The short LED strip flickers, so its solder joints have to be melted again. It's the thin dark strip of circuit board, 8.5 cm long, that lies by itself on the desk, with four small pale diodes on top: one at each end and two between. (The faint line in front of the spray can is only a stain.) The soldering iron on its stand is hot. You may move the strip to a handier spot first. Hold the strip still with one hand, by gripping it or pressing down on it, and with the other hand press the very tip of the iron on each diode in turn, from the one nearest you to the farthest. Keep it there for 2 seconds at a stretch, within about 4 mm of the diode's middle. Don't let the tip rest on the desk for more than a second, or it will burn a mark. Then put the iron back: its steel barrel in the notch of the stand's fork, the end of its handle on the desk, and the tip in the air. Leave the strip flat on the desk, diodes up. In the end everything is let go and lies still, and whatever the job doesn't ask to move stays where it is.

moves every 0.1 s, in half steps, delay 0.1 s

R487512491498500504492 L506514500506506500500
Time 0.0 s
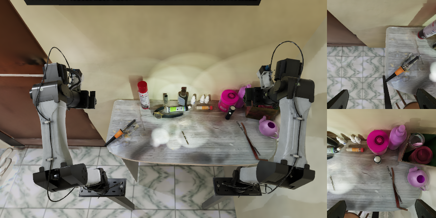C558 R587664363497588547600501503092 L411666362501588547600499499093

R473524484497500510492 L512528499510514501500
R444544468495502520474 L529556492520528499494
R417552456498504530478 L541570489530542498494
R395562449497506540463 L557596484538558497490
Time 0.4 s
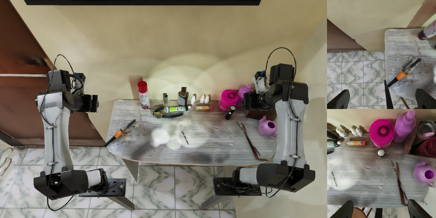C558 R583672360493591541600506503069 L413674364504584554600501492089

R387570448495508548472 L567614483542568497493
R381578452490510553460 L575628481544576497490
R377582453486510557471 L582628480546580497493
R374582461486510555479 L584626480548584497490
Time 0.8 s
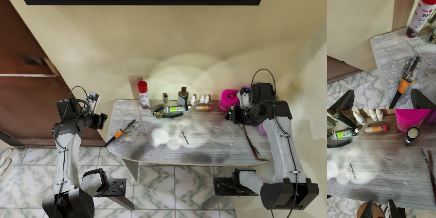C558 R563689351472589537596530501008 L422697363525567570591509460075

R374582465486512551493 L588624478550584498492
R375582477485512547500 L580610476544578497491
R379586487481514545500 L574600471536572495495
R383586508477514544500 L552570476517550491500
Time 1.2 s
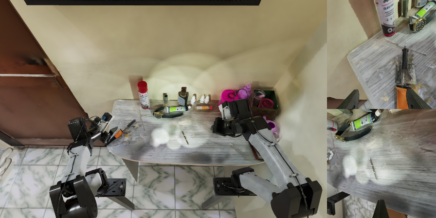C558 R543704349453581536586551499000 L432718363551549571570524433063

R388592518471512544500 L538552477497530486500
R405590517469510540500 L521516487499516490500
R417586510471508536500 L513502493501510492500
R444570498472504522500 L508494495504506496500
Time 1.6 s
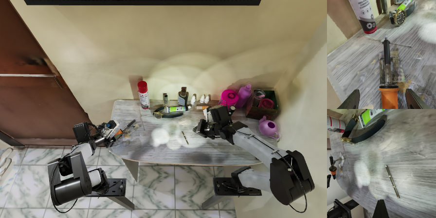C558 R528718355440573532575566491000 L435725360560549563564519425063

R469560490471502508500 L506494496504504496500
R482530493484500503500 L506494496502504496500
R484506499496498504500 L506494496502504496500
R486490501502498506500 L504496496
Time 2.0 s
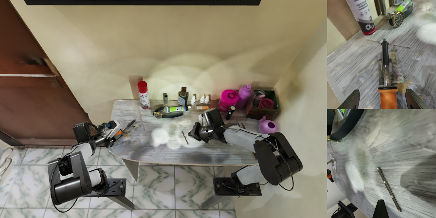C558 R525728354438575524572566480000 L436725360561548563563519424063

R488490501502498506500 L502498498
R488490501502496506500
R488492501502496504500
R490494499
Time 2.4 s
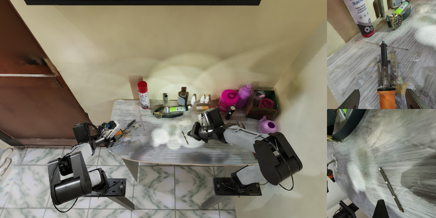C558 R524728354437574524571567480000 L436724360562547563562519424063

R492494501
R496494504
R498496504
R498496504
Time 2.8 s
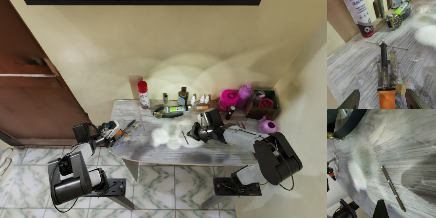C558 R523728353437574523571568480000 L436725360562547563562519424063

R498496506
R498496506
R498496506
R498494506
R498494506
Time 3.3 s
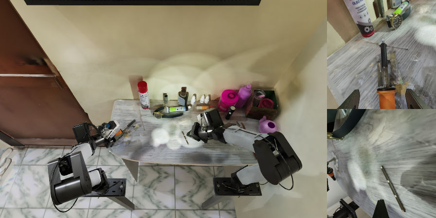C558 R523728353437574523571567480000 L436725360563547562562519424063

R498494504
R498494504
R500496502
hold
hold
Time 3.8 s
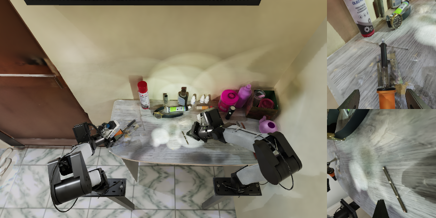C558 R523728354436573524571568481000 L436725360563547562562519424063

hold
R494508502 L496502496500496500500
R488516503500496500500 L491506491
R490526501496498498500 L492514493494494498500
R498532498492500495500 L496518500490498495500
R500528498494500498500 L500526500484500493493
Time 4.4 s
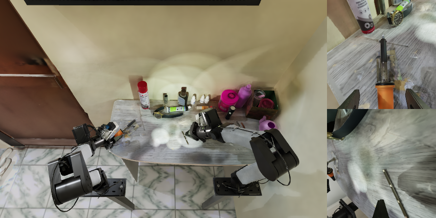C558 R521730354436574522572567481000 L436727358562548562564515425063

R500526500 L500526502484500493493
R502522498494500498500 L497516508488500495491
R504524494492500495500 L495508514492500497494
R504520494494500498500 L495500518496500498489
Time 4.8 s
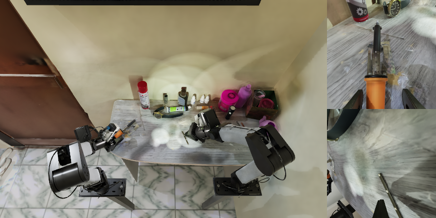C558 R521733355437574521572567481000 L436734356564552556564503424052

R502514496 L493496520500500500491
R502510496 L495492518502500500495
R502508496 L495490518
R504508496 L493488518504500502460
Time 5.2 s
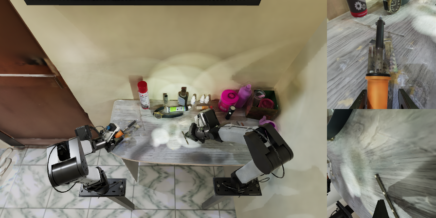C558 R521734355437575521572566480000 L436735356564553555564501423043

R504508496 L493486518506500502460
R502508496 L493486520506500502472
R502506496 L493486520506500502473
R504506496 L495488516504500502473
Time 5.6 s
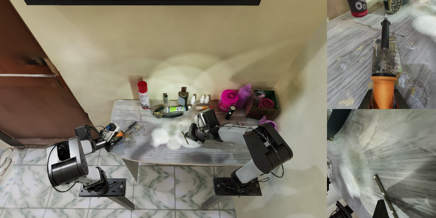C558 R521734355437575520572566480000 L436735357564553555564501424029

R504504496 L497490510
R502504496 L500496504
R502504494 L502496504
R502504496 L502496502
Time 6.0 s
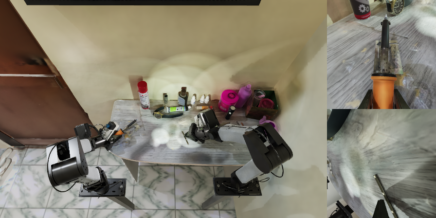C558 R521734355437575520572566480000 L435734358564553556565503424029

R504504496
R502504496
R502504494
R502504494
R502504496
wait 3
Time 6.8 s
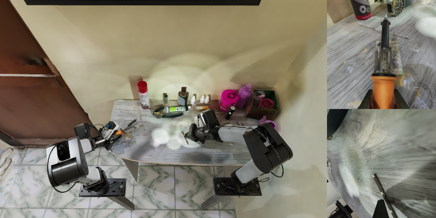C558 R521735354437575520572566480000 L435734359564553556565503424029

hold
L500490502506500500490
R500498502 L498478504512500503490
L498466504520500505490
L500462502522500508490
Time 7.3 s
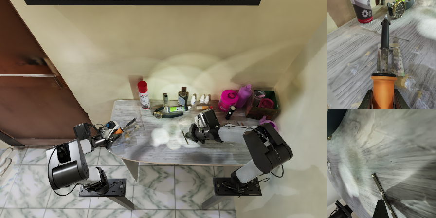C558 R521735354437575520572566480000 L435731360563552559565508424029

R500502500 L510464495517502509490
R500508500498500498500 L519470485513504509490
R502514496496500498500 L557484460493510518490
R504518496494500496500 L592496440474516526490
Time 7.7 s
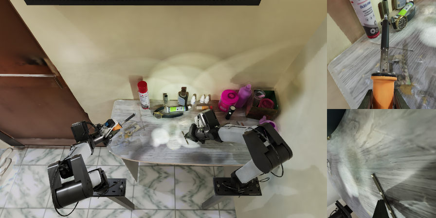C558 R521735354437576519573566479000 L436722360561548564562521425029

R504512496 L611494436467516538490
R502510496 L604486449469510546490
R502510496 L597480459470504550490
R504510496496500496500 L593484460470500552490
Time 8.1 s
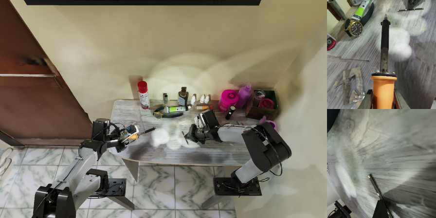C558 R521736354438576519573565479000 L459719345562568539540515410029

R504510496 L595484465470498552490
R504510496 L599486463472498552490
R504510496 L601484465475498548490
R504510496 L607480467479500543490
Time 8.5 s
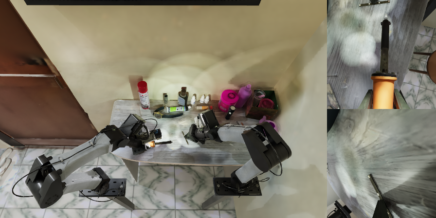C558 R521736354438576518573565479000 L481715333539591512523503403029

R504510496 L587502494486494531490
R504508498 L569522517490490521490
R504508498 L532538532497486514490
R504508498 L515544537499486508490
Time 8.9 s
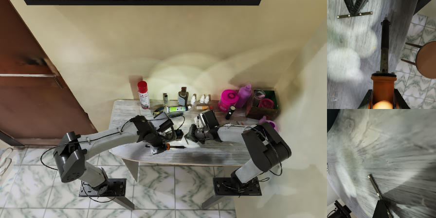C558 R521736354437576518573565479000 L494715332527596504525497403029

R504508498 L504532528504490506490
R504508500 L497522518502494506490
R504508498 L493516514502496506490
R504508498 L493516512502496506490
